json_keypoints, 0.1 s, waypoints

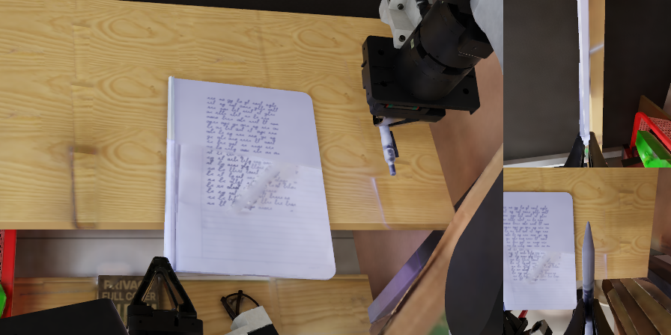R 416 -316 131, 18 -1 -98, -5 -100 0, 9. L 308 -103 12, 99 -6 -9, -9 4 -100, 7. Camera -8 -17 683, 53 -23 -81, -11 -97 21
{"right": {"points": [394.1, -315.3, 248.8, 416.7, -301.5, 130.9, 415.3, -330.6, 130.8]}, "left": {"points": [188.9, -95.9, 23.0, 307.1, -102.8, -0.9, 309.4, -103.7, 25.6]}}

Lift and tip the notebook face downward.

{"right": {"points": [393.4, -314.6, 248.6, 415.8, -304.8, 130.5, 414.6, -327.8, 130.6]}, "left": {"points": [189.9, -97.5, 43.6, 308.3, -108.0, 24.1, 310.2, -102.1, 43.1]}}
